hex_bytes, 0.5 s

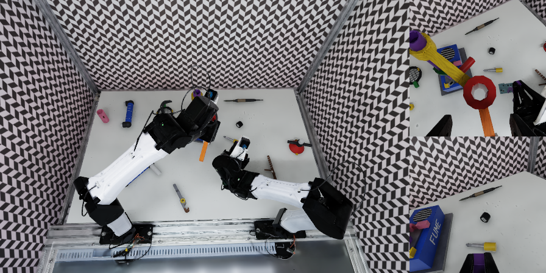R 147 778 405, 23 25 94, 95 18 -27, 11. L 21 603 395, 33 70 64, 89 0 -46, 60. Camera 943, 2 87 49, 100 -2 0

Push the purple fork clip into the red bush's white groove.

8C977287B8D8820C8FFFF8008008008008008005E1
